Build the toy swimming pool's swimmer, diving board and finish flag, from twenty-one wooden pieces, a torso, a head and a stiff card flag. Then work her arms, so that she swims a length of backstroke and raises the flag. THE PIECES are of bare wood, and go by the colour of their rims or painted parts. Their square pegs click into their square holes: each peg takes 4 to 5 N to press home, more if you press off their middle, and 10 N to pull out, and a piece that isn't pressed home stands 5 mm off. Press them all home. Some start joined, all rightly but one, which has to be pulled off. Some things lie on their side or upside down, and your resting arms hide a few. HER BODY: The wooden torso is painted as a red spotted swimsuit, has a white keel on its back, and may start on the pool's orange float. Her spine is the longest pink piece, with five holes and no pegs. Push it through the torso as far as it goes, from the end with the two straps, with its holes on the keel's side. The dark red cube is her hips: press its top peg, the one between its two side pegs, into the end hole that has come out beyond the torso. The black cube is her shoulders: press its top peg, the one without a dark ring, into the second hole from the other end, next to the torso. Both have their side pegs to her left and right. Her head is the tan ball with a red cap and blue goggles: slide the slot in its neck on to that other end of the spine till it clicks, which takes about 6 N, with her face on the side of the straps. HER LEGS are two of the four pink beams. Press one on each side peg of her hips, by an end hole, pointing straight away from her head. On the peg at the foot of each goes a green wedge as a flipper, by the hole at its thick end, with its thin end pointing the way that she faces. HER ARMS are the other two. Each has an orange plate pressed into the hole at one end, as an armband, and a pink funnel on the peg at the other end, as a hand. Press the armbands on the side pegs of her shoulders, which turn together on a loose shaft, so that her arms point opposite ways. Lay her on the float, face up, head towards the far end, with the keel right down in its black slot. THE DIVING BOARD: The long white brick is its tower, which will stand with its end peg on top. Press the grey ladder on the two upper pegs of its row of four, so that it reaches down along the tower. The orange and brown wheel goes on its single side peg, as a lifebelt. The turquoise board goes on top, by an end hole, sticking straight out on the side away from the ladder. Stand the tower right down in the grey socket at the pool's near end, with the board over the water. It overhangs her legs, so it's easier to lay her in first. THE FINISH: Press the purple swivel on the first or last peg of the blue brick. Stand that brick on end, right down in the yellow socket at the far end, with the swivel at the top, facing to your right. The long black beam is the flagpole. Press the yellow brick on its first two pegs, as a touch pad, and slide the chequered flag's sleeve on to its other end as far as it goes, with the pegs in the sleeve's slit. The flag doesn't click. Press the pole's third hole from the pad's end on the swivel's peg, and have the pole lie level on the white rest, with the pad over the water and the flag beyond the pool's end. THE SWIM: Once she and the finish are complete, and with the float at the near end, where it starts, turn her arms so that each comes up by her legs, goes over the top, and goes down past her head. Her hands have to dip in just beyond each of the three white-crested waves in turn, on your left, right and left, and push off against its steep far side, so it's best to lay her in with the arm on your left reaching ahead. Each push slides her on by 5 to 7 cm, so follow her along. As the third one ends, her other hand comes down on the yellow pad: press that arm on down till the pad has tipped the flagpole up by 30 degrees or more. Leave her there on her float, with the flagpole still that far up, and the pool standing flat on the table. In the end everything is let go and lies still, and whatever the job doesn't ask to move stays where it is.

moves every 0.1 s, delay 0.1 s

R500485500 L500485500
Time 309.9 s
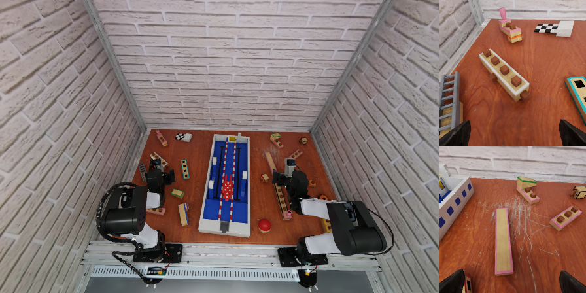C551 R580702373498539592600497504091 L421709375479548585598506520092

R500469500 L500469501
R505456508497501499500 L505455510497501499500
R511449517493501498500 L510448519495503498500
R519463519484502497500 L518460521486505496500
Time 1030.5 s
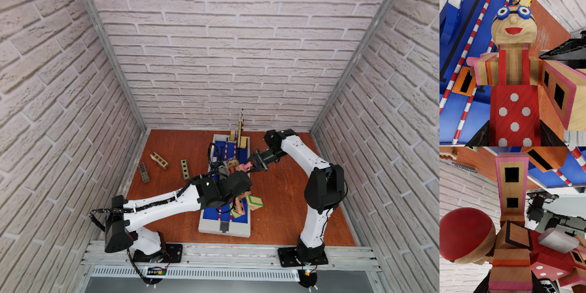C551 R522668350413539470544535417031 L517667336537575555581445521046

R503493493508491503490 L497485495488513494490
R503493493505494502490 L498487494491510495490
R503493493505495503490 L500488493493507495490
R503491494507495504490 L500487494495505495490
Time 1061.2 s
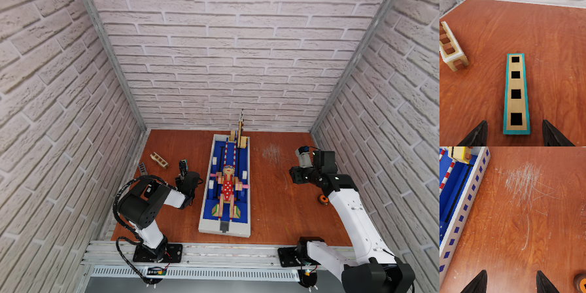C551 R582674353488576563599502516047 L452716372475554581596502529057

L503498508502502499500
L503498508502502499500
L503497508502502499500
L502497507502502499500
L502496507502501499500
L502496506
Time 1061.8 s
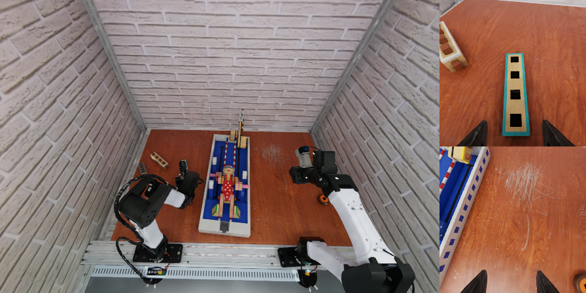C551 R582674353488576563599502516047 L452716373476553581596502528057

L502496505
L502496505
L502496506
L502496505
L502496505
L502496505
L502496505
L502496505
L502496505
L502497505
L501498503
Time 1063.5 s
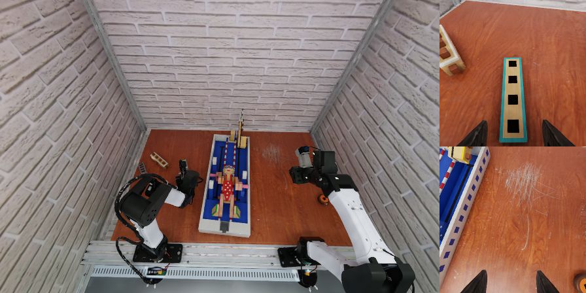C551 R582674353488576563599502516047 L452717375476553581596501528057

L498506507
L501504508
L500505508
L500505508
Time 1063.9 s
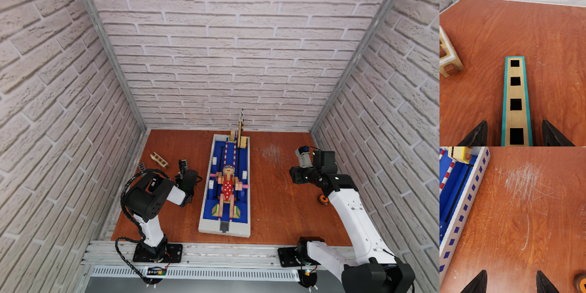C551 R582674353488576563599502516047 L451719377476553581596501528057

L500505507
L500505508
L500504506
L500502504
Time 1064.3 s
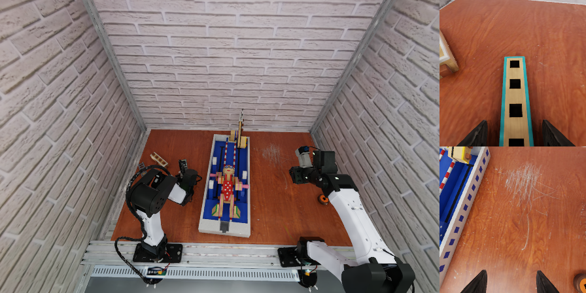C551 R582674353488576563599502516047 L450722379476553581596501528057

L501500502
L501499502
hold
hold
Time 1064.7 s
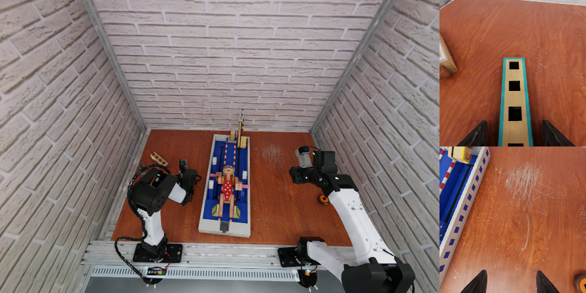C551 R582674353488576563599502516047 L450721380476552582596500528057

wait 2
L500501500500500500460
L500501500500500500460
L500500500500500500462
L500500499500500500470
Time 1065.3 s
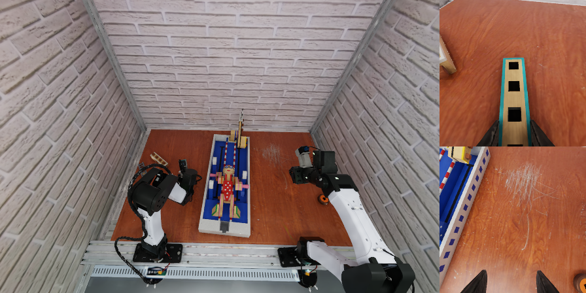C551 R582674353488576563599502516047 L450721380476552582596500527031

L500500499500500500470
L500500499500500500470
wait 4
R490499500499500506506 L501483499500500499490
R480497500499500512506 L502465499
R467495500498501520500 L513447494503500489490
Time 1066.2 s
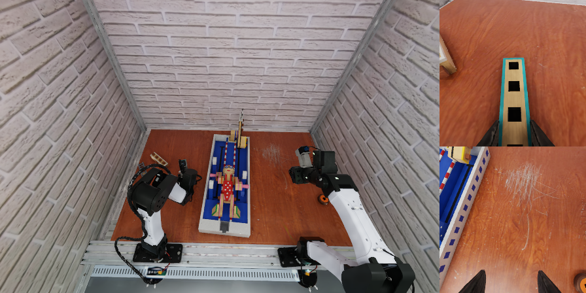C551 R581674353487576563599505514053 L450719379476553581596501527031

R454492500497501527500 L525436491506500479490
R447490500497501531500 L534444483505501470490
R446488501497502534500 L541457477503502466490
R445487501497502535500 L542466474501502463490
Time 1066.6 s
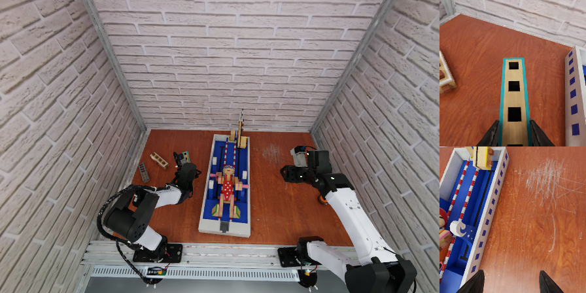C551 R568672353469572562595528513053 L459697377490548587593474524031

R445488500497502535500 L542468474502502461490
R444487500496502535500 L542466475503501460490
R445484500497503536500 L542464477505501459490
R446480501498503536500 L542466477505501459490
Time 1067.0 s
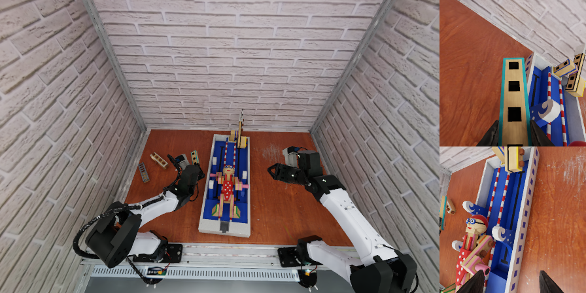C551 R552671352450563560582556509053 L472686370511543589578440519031

R446479502498503536500 L541468477505501459490
R447475502499503536500 L540468477506500458490
R448473503500503536500 L538468477507500457490
R454475504500503533500 L536466479508498456490
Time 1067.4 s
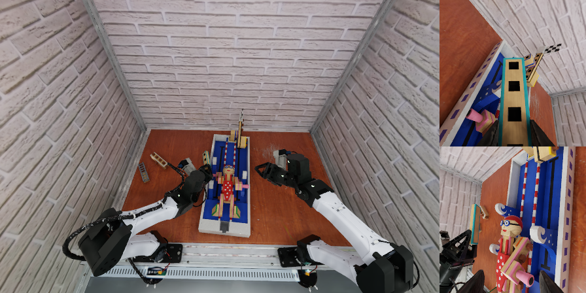C551 R536669352435547559561579504053 L487679362530533590551415514031

R459476505500502530500 L534465481509497456490
R467478506501503526500 L533466483509496456490
R473479505501503522500 L531471484508496457490
R478481505502502518500 L524475486507496461490
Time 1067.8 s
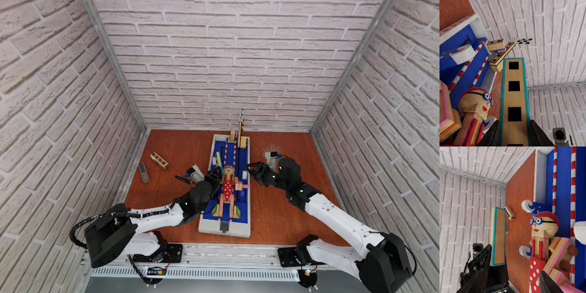C551 R525667352426532559541591501053 L501673355540514590516402508031

R481483506502502515500 L518475488507496465490
R485487507502502511500 L510477491507496470490
R487490505502502509500 L507480492506497475490
R489492505502501507500 L504484493505497480490
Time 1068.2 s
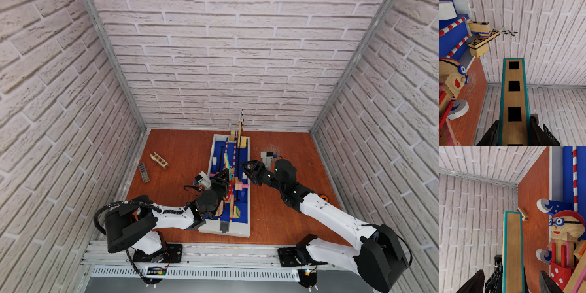C551 R520665354424524560531595501053 L507669351541499591490401503031

R490493505502501505500 L503487494503498483490
R492495505502501504500 L502490495503499487490
R492495505502501503500 L502491496502499489490
R493494504503500502500 L502493496502500491490
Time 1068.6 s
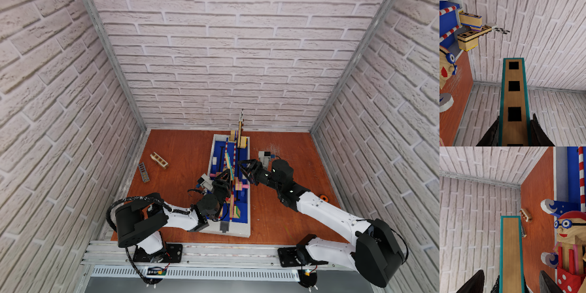C551 R518665355424523560528596500053 L509668350539492592478402500031

R493493504503500502500 L502494495501500493490
R493492504503500502500 L502495496501500494490
R493490504504500502500 L503496496501500495490
R494489504504500503500 L502498497500501496490
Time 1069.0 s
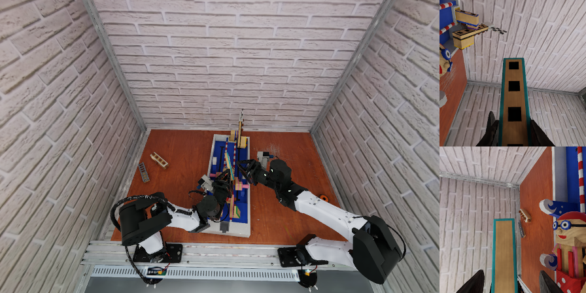C551 R517667355424524560529596499053 L509667350537489592474404499031

R495487503504500503500 L502497498500501497490
R495487503504500503500 L501496498500501497490
R496487502504500503500 L501496498
R496488502503500502500 L501496498
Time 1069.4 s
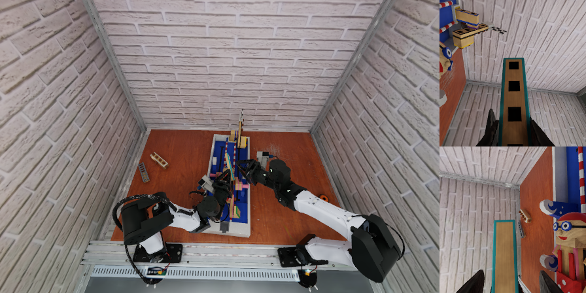C551 R517666356424523561528596500053 L509667349537489592473404499031

R496488502503500502500 L501497498
R496488502503500502500 L501497498
R496489502503500502500 L501497498
R496489502503500502500 L502497498
